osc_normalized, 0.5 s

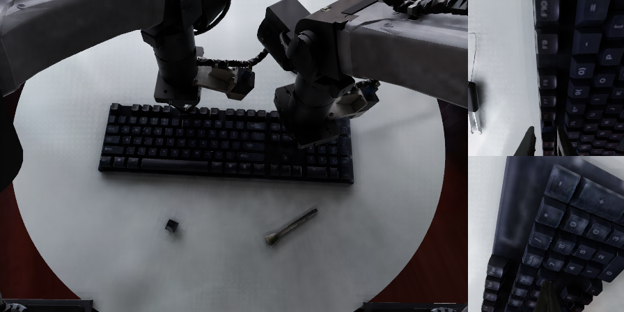R 301 -114 42, -1 0 -100, -95 -32 1, 0. L 361 78 49, -2 2 -100, -100 6 2, 23. Camera 59 -8 549, 38 0 -93, 1 -100 0

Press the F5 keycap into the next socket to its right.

[-0.003, 0.001, 0.000, 0.000, 0.000, 0.000, 1.00, 0.005, 0.155, -0.041, -0.010, -0.011, -0.007, 0.52]
